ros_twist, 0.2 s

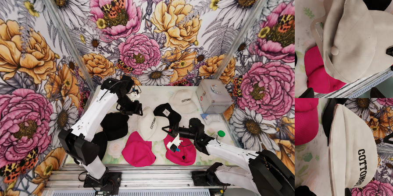R 236 -47 151, 31 92 -25, 6 24 97, 5. L 287 117 244, 1 -39 -92, -27 -89 37, 66. Camera -60 58 795, 64 -1 -76, -1 -100 0

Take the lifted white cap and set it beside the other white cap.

right_twist: {linear: {x: -0.003, y: 0.002, z: 0.005}, angular: {x: 0.02, y: -0.01, z: 0.03}}
right_gripper: {position: 0.000}
left_twist: {linear: {x: 0.009, y: 0.000, z: -0.058}, angular: {x: -0.06, y: -0.01, z: -0.01}}
left_gripper: {position: 0.066}
